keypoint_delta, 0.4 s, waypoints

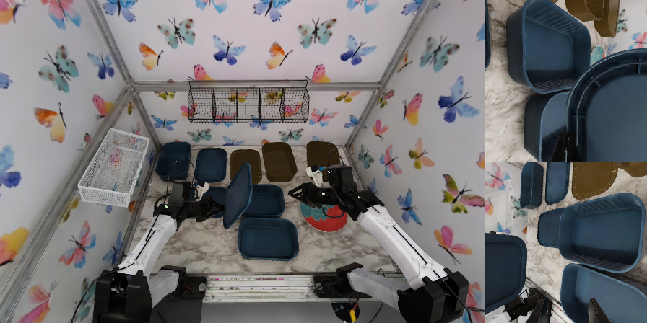R 191 668 389, -71 59 39, 66 74 7, 37. L -84 736 369, 77 56 31, 58 -82 3, 2. Camera 906, 0 77 64, 100 0 0

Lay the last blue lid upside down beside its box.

R518512487542564496572541486 L462487475438568500434551500
